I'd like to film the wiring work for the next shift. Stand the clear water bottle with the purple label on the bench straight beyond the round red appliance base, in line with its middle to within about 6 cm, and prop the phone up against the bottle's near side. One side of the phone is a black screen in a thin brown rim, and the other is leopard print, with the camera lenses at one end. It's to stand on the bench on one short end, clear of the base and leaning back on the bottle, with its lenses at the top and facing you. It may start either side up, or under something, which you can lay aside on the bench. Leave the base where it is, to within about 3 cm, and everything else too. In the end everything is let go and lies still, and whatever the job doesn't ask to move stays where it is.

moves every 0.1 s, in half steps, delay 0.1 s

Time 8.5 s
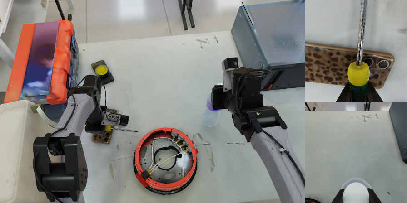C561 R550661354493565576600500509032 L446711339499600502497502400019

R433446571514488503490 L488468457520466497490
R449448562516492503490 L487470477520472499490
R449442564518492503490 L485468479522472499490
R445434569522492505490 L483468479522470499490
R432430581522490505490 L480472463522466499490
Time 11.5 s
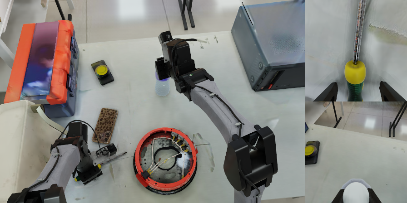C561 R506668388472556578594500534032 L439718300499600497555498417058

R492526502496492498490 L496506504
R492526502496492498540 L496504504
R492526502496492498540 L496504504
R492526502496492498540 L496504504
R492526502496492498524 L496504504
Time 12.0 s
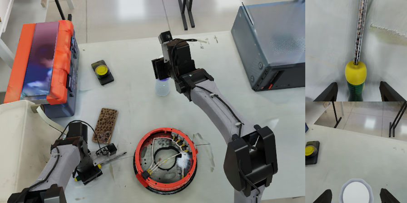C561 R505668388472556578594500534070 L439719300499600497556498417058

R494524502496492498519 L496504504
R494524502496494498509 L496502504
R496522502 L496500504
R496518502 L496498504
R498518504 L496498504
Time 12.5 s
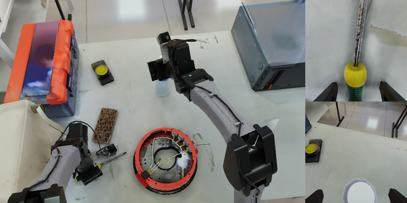C561 R504669388469557576593501537091 L439719300499600498556499417058

R498516504 L496498504
R500516504 L496498504
R509502486 L495476512514498501500
R519486467 L493454520524498503500
R540470456 L493432532532496505500
R560432453 L496420542538494504500
R562412463508500504500 L498434536530494505500
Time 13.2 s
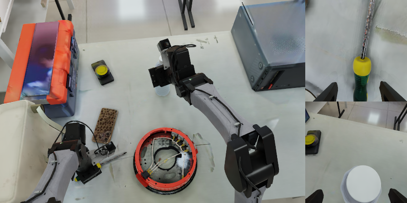C561 R506674384469561573592501538091 L439714302498600508556508418058

R577420478508502502500 L502448550520486501516
R584448490 L505458564514478499516
R582476492 L507462572510474498509
R588486498 L513476571504470496514
R584480500 L515484569500466494514
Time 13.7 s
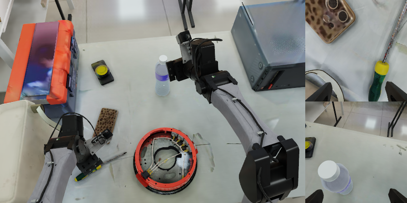C561 R521664384470557577593500536091 L439706312496598519565517426077

R576474503 L515486565498466494508
R570470507 L517486571498460492505
R563466513502494502500 L522486577496456490505
R543464512502494502500 L519488561496464492500
R522476505 L521492563496462492500
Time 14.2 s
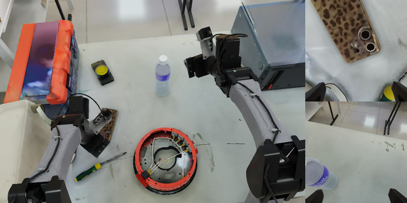C561 R538662388471557577594500535091 L442705329497598518582512445091

R504492500496494500500 L521494563494460492500
R498500496494496500500 L521494555494466492500
L521496557496466492500
L520496549494466492500
L523498555494466492500
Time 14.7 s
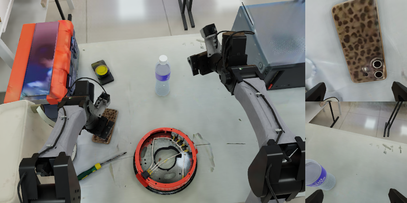C561 R538661387470557577593500537091 L443705339498599516592508462091

L522508547492472494500
L519514531490476494500
L517516521490482496500
R502506500 L515514515490486496500
R504504500 L514512509492492498500
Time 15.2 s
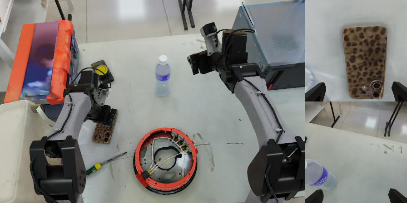C561 R538660387469558576593501537091 L445707348498599513597504478091

L514514503492496498500
R504498502 L514516499492500498500
R504496502 L512518499492500498500
R504496502 L512518501492502498500
R502496502 L512510501494502498500
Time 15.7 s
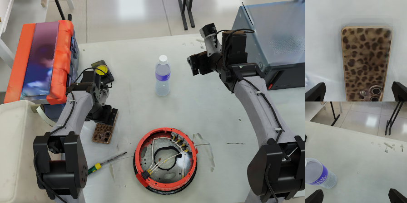C561 R538661387469558575593501538091 L445710348499600509598503481091

R502496502 L512504503
R502496502 L512500503
R502496502 L512498505
R502496502 L512498503
R502496502 L512498505
R502496502 L512500503
R502496502 L512500503
R502496502 L512500503
L512500503
L512500503
L512500503
L512500503
L510500502
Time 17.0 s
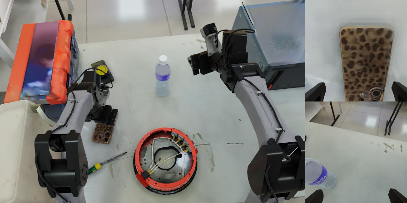C561 R538661387469558575593501537091 L446711348499600508598503481091

L508500500
L506500498
hold
hold
hold
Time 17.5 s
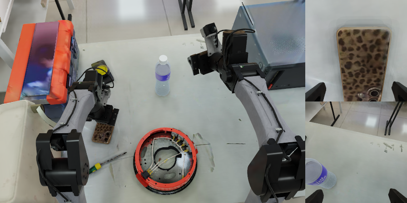C561 R538661387469558575593501537091 L447711348499600507598502480091

hold
L506514492496500498500
L507526482490500498500
L509534480488500499500
L509540478486500499500
L507542476486500499500
L503542476486500499500
L501540476486498499500
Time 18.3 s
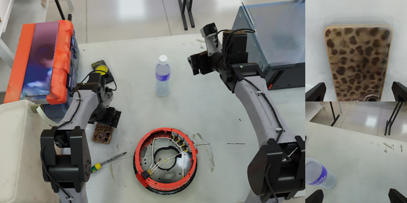C561 R538661387469558575593501537091 L448717347499600501598501480091

L501538476488498499500
L501530478490500498500
L499520482492500498500
L499518482492500500460
L499518482494500500460
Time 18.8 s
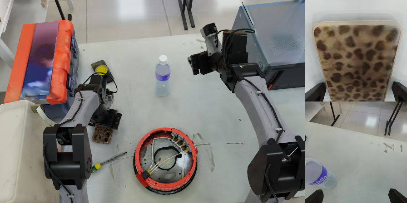C561 R538661387469558575593501537091 L448719346499600499598500480074

L499518482494500500460
L497518482494500500460
L497518484494500500460
L498490492502500500490
L498462502510502502490
L502444510516512501490
L509428516520520501490
L517428517520536503490
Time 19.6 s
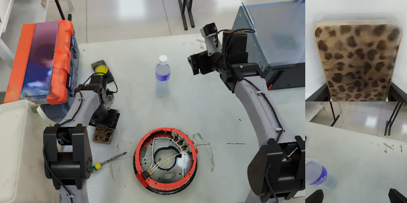C561 R538661387469558575593501537091 L449719346500600499598500479074

L525432517520548503490
L527440515518558503490
L527444515516560503490
L525444515516562503490
L525444517516564503490
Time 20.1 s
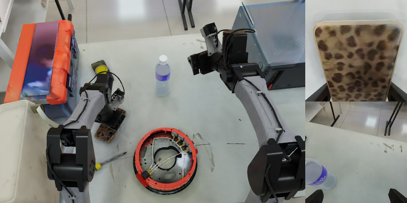C561 R538661387469558575593501537091 L454717346500600501589501455074

L525444517516564503490
L525446517516564503490
L525448515514564503490
L527448515514564503490
L527450515514564503490
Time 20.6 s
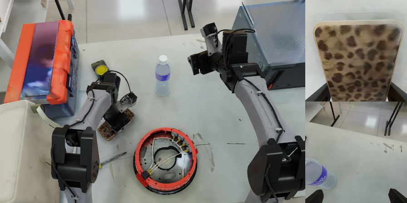C561 R538661387469558575593501537091 L460716347500600503568502426074

L527454513512564503490
L525458511512564503490
L525458511512564503490
L522466509508560504490
L522470509506556504490
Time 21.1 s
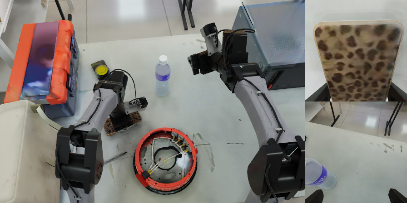C561 R538661387469558575593501537091 L465714348500600505538504408074

L512486503498544504490
L504506494490532504490
L495524488486520505490
L493530484488512505490
L494524490494510502490
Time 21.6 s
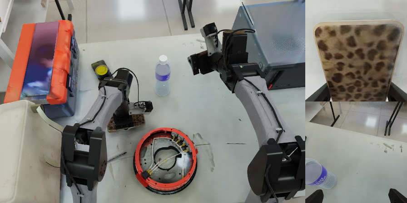C561 R538661387469558575593501537091 L468715348500600501519501402074

L496518496498508502490
L496520496500506502490
L496526496500506502490
L496520498500506500490
L496514500502506500490
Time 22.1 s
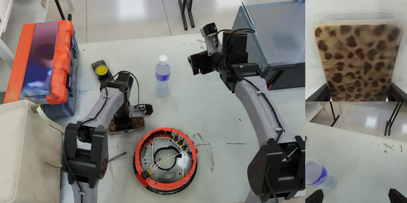C561 R538661387469558575593501537091 L468719347499600498518499402074

L498506502502506500519
L496506502504506500519
L496506502502506500517
L496506500502506500500
L496506498
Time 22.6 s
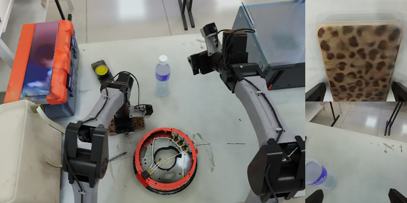C561 R538661387469558575593501537091 L468719348499600499518499402091

L496506498
L496506498
L496506498
L498478504508506500500
L498450508516504499500
L499422512522504497500
L501396518528504497500
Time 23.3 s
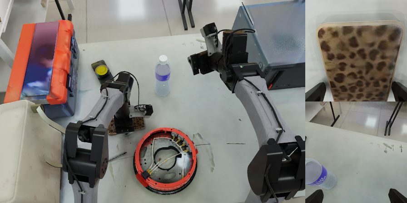C561 R538661387469558575593501537091 L468719348499600500517500401091

L501404518526464495500
L499430512518424491500
L498458506509388488500
L498472504505370486500
L498472504505360486500
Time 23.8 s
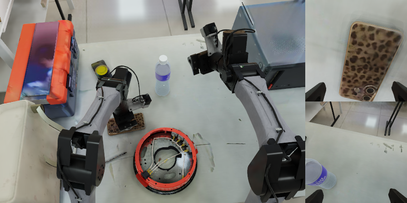C561 R538661387469558575593501537091 L468710349501600508548506412091

L498472504505356484500
L496472504505354484500
L496472504505352484500
L496472504505352484500
L496472502505350484500
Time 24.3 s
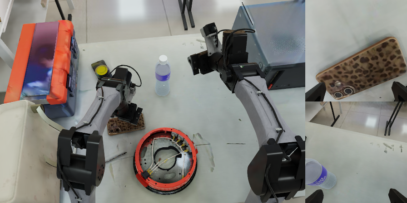C561 R538661387469558575593501537091 L469710350501600507599500486091

L496472504505350484500
L496472502505350484500
L496472502505352484500
L496472502505352484500
L492470502505382486500
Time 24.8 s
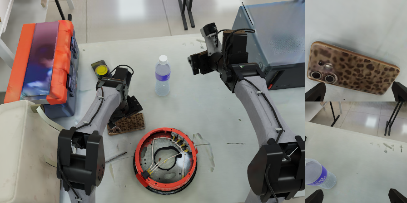C561 R538661387469558575593501537091 L469710350502600507580494560091

L486470501505412486500
L478468499505430484500
L472468499505438482500
L462464504507440482500
L460462506509440482500
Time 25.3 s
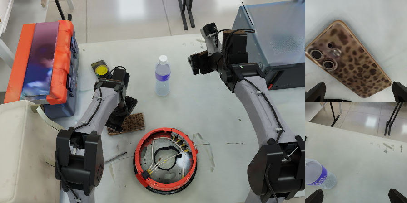C561 R538661387469558575593501537091 L468710349506600505541493591091

L462462506511442481500
L466462504511442481500
L466462506511444481500
L466462508509444480500
L470474507507452484500
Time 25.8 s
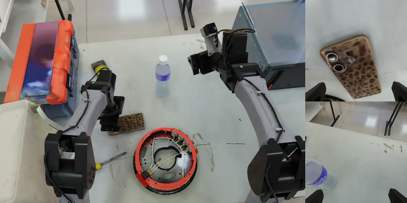C561 R538661387469558575593501537091 L462709348513599508508491599091

L476484505505460488500
L482488503504470492500
L488490503504480494500
L486492505504486496500
L486498503504490498500
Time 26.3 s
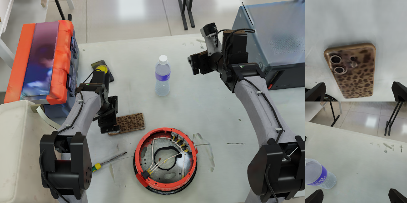C561 R538661387469558575593501537091 L460710348517598509489493599091

L486504501502492498500
L486508499500492498500
L486506499500494498500
L486506499500494500500
L484506499500494500500
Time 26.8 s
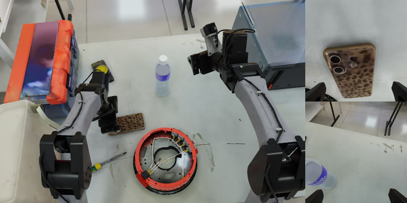C561 R538661387469558575593501537091 L460710348518598509488493599091

L486506499500494500500
L486506499500494500500
L484506499500494500500
L486506499500494500500
L486506499500494500500
L484506499500494500500
L486506499500494500500
L486506499500494500500
L484506499500494500500
L484506499500494500500
L486506499
L486506499500494500500
L486506499500494500500
L486506499500494500500
L486506499500494500500
L486504499
L490502500
L496498500
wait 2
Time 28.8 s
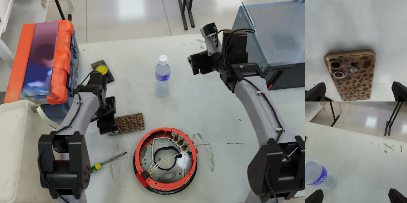C561 R538661387469558575593501537091 L458711348517598509486493599091

hold
L508506496498498500500
L516516493496496500500
L516524489494494500500
L514530489492494500500
L512536489490498500500
L512540491490500500500
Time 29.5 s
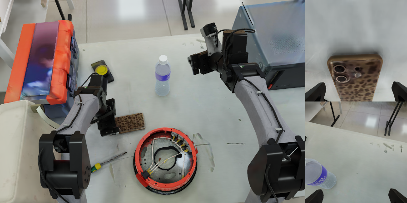C561 R538661387469558575593501537091 L458714346517598508481496598091

L512540489488502501500
L512536489490502500500
L512524491492504500500
L512514493
L512510495496504500460
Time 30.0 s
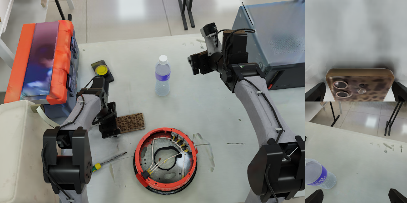C561 R538661387469558575593501537091 L458719345517598503480500598091

L512510495496504500460
L512510495496504500460
L512510493496504500460
L512510495496504500460
L510480502504502500490
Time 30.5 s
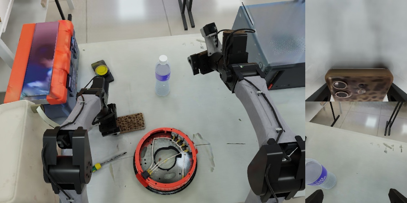C561 R538661387469558575593501537091 L458719346517598503480500598074

L508450510512502501490
L513424519522508505490
L517394529530514509490
L528384539537524518490
L534382546539532526490
L538392548540538532490
L536400546536542534490
L530402543536542536490
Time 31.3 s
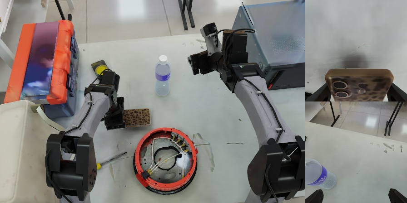C561 R538661387469558575593501537091 L465710350509599514495487599074

L526396547538542536490
L528396547540542538490
L530394547540542538490
L532390549542542538490
L534386550544542536490
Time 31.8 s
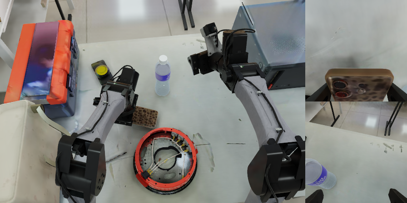C561 R538661387469558575593501537091 L473704354493597524526478594074

L534384550546542536490
L535382554548542536490
L539376556552542536490
L541374558552542536490
L543372556552542534490
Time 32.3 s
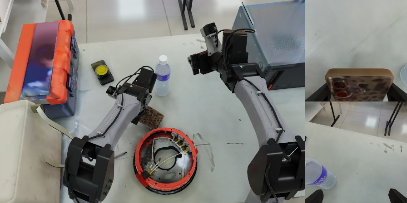C561 R538661387469558575593501537091 L480700357484592536552477582074

L542374552552542534490
L542374550552542534490
L542376546554540534490
L542382540552540534490
L544384538552540534490
